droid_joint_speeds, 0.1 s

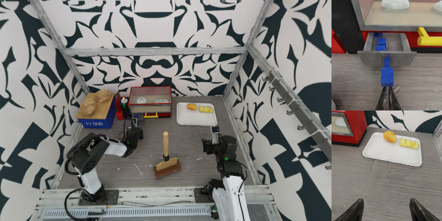R joints -9 32 29 -29 -14 -10, 248 -299 170, 84 12 -54, 15 -99 2, 69. L joints -34 105 37 37 -31 -17, 402 140 51, 90 1 -44, 2 -100 1, 5. Camera -120 -47 884, 63 -1 -78, -2 -100 0

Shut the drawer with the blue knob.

[0.00, 0.00, 0.00, 0.00, 0.00, 0.00, 0.24, 0.15, 0.25, 0.37, -0.08, 0.12, 0.10, 0.95]
